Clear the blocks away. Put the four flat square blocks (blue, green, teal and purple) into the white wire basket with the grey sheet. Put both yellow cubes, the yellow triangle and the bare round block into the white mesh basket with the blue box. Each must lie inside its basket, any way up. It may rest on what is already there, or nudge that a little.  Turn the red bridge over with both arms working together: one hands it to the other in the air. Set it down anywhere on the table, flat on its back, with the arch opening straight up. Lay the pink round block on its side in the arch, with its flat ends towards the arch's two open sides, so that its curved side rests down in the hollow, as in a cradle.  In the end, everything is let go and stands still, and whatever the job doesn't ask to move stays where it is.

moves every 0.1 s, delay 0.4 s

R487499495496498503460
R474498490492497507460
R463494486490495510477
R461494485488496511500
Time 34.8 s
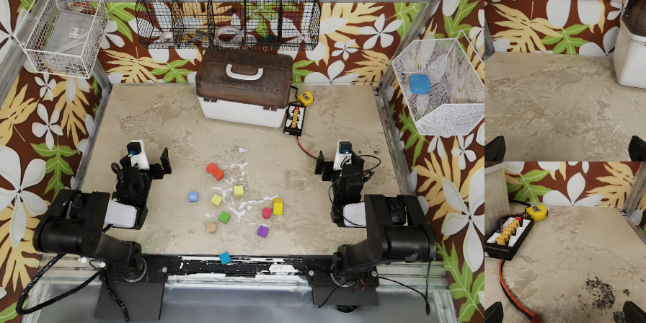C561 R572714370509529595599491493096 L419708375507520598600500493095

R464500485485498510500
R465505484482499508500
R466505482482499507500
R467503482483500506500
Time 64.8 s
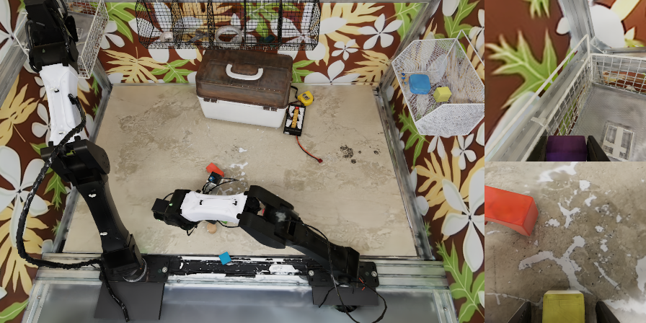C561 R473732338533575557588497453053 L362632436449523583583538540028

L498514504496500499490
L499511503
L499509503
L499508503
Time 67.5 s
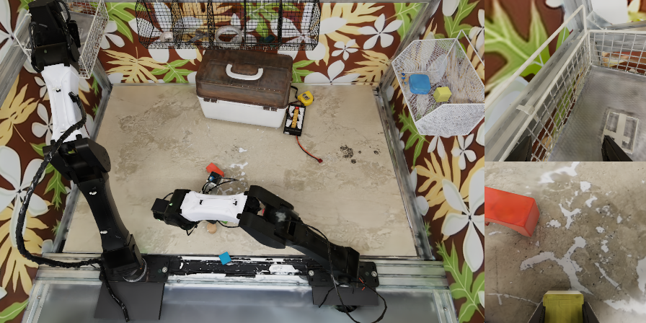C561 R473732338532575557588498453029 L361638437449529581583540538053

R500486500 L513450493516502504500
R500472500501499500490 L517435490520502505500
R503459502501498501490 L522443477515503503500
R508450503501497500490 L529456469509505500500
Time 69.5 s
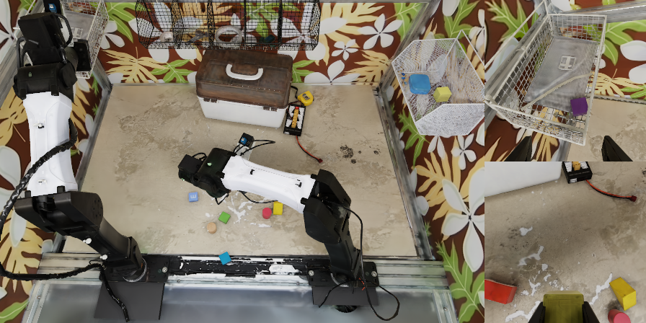C561 R500695349535573559587498451029 L389630400470544584594530518053

R537473514505504501490 L535535474487506490500
R537473513505504501490 L534536474487505491500
R537472514505505501490 L534536473487505491500
R539473513504505500490 L533535473487505492500
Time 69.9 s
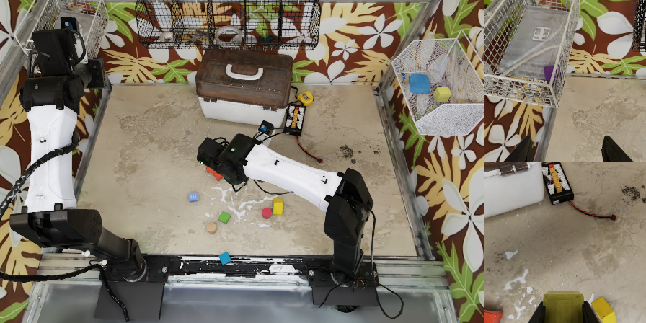C561 R512688354538572559585498447029 L398638392479555581597524509053

R540472513504505500490 L533534472487505492500
R540472513504505499490 L532534472487505492500
R539470513505506500490 L532535471487506493500
R538468513506506500490 L532536471486506493500
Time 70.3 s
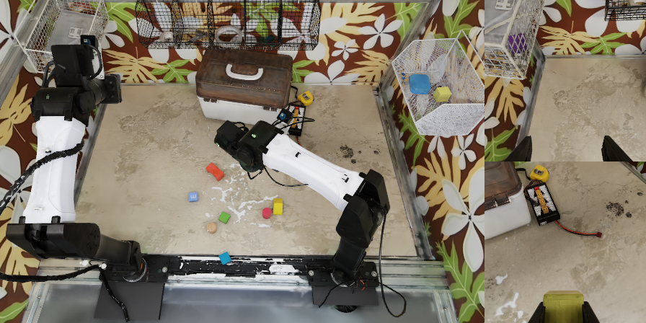C561 R524681359543570558581499441029 L408646385488563577598518501053

R537467513506506500490 L532535471486506494500
R538466513506506500490 L532535471485506494500
R538466513506507500490 L531535471485506495500
R538466513506507500490 L530535470484506495500
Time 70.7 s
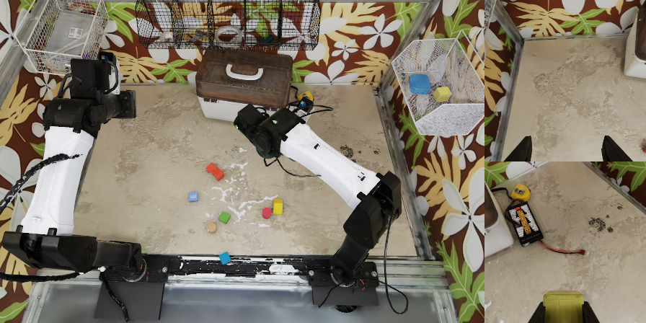C561 R535677363549568554576497436029 L416654379496569572599512493053

R538466512506507499490 L530535469484506496500
R537468512506507498490 L530535469484506497500
R537470513505507498490 L530536468484506498500
R537472514505507497490 L529535468484506498500
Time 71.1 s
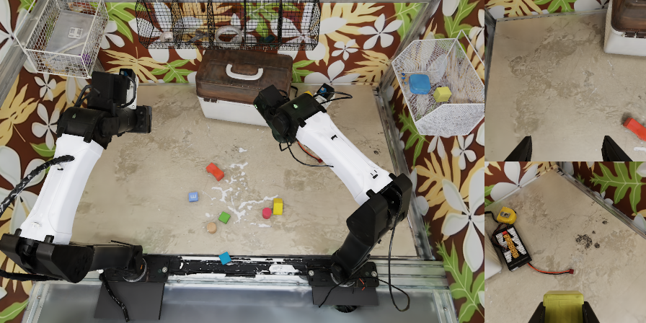C561 R547671368555566551570497429029 L426662372505576564599507485053

R536475515504507497490 L527535468484506499500
R535478516503507496490 L526534467484506499500
R535478516502507496490 L526534467484506500500
R536478516502507496490 L526534467483506501500
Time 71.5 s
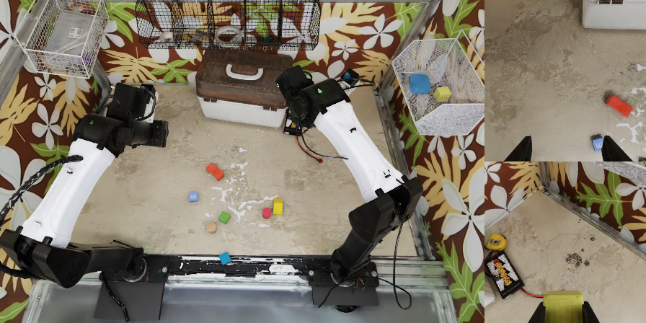C561 R561661372561563548562499421029 L438672364513583554597501474053

R538478513503507495490 L526534467483506502500
R539479511504507495490 L525536468482506503500
R539481509504507494490 L525540468482506505500
R540481511506508494490 L524542468481505506500
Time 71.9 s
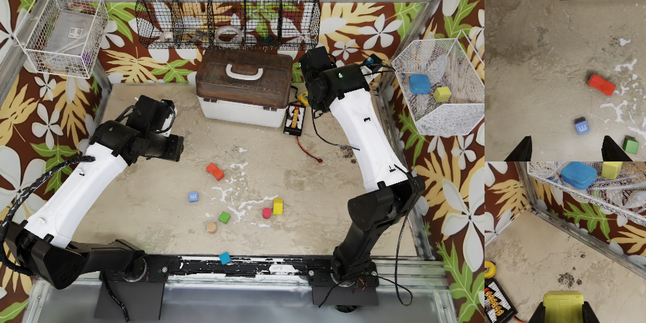C561 R572656376567561543555498416029 L446679358518587545594498467053

R541483510507508493490 L523541468482505507500
R542484510508508492490 L522539469483505507500
R542485508509509491490 L521539469484504507500
R543488507509509490490 L521539470484504508500
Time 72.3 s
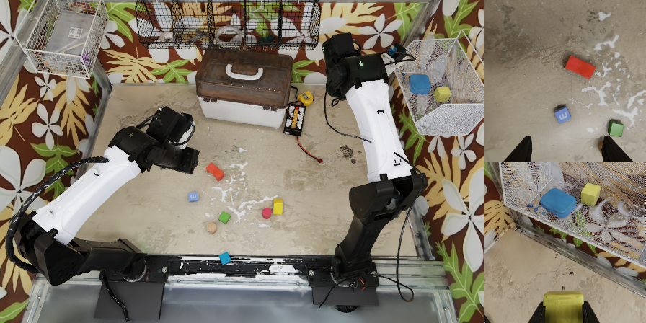C561 R585651378574557536546495412029 L456687351521591534591494459053

R543487505509510490490 L521539471484504508500
R544485503511510490490 L521539472485504509500
R544481501512511489490 L518539472486503509500
R544482500511511489490 L516539472486502510500
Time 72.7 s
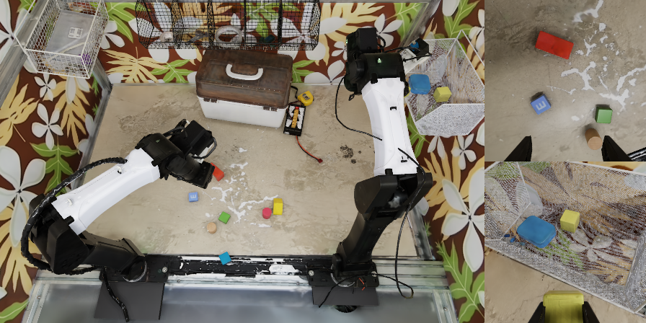C561 R601650379583550527535491407029 L466697342519596521588493452053

R543482499511511489490 L512537474487501510500
R544484500511511490490 L509536476488501511500
R540497501509510494490 L506531479489500510500
R536506504508508497490 L503528481490499510500
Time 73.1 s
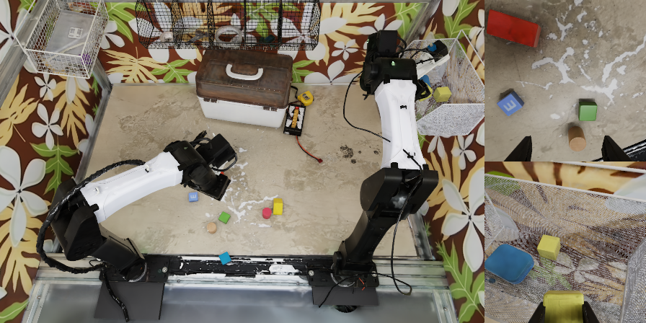C561 R616651378589541517523489403029 L475707336516598511585492448053

R524509506506505499490 L499520484492499509500
R516515508505502502490 L496515486493499508500
R510515508506500504490 L495512487493499507500
R508516507507499506490 L495512487493499508500
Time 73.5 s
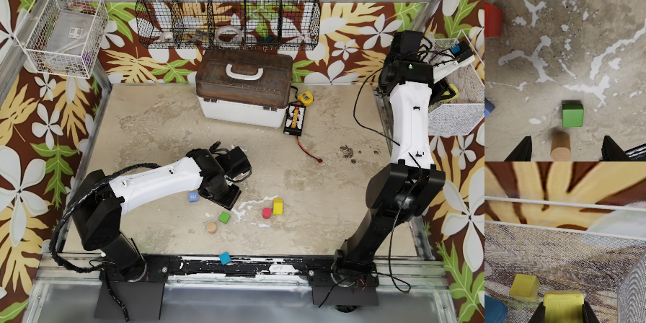C561 R630650376594535507510492401029 L480716332511599504584493446053

R507516508507499506490 L494513487493499508500
R505516509507499506490 L493511488493500508500
R503516509506498506490 L492507489494500507500
R502515508506498506490 L491506490495500507500
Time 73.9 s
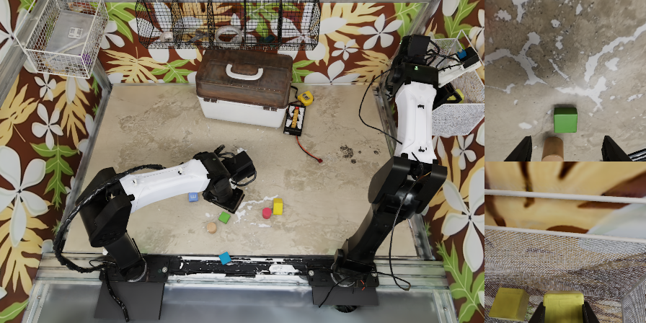C561 R634655375593536503507490401029 L481718331510599502584493447053

R502514507506499506490 L491506490495500507500
R502513506506499506490 L491506490495500508500
R501514507505499506490 L491505490495500507500
R501510506506498506490 L491502492496499506500
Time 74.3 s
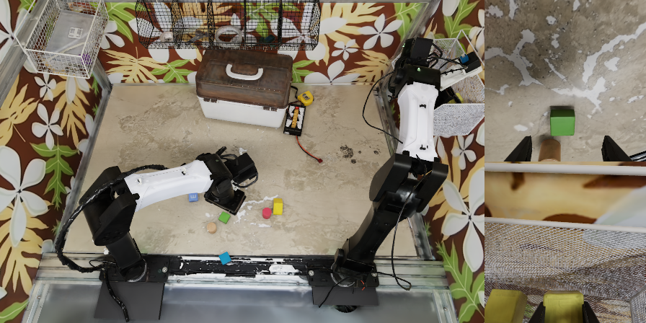C561 R636658376592540502506491401029 L482719330509600501584493447053

R500506506506498504490 L492500494497499504500
R500503506506498503490 L495499496498499503500
R500502506506499503490 L498499498
R500502506506499503490
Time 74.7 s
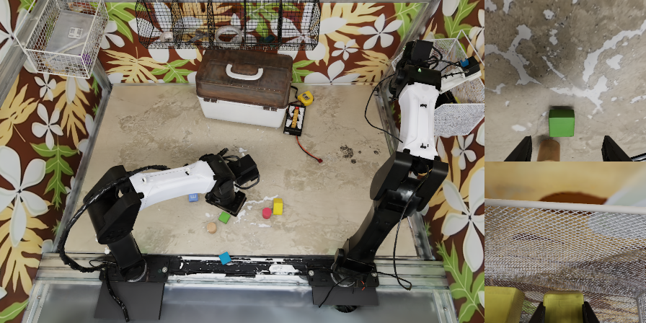C561 R636662376590543502506491401029 L481721329506600499585495447053

R500501506506499502490
R500499506505499501490
R500498505504499501490
R500498504504499500490
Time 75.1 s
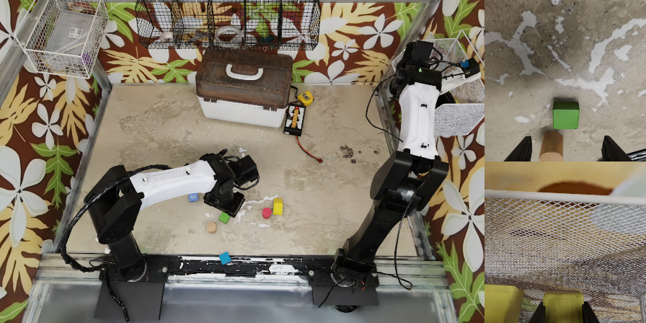C561 R636663376589545502506492401029 L480720328503600497585496448053

R500498502
R501497501
R500498499
R500497498
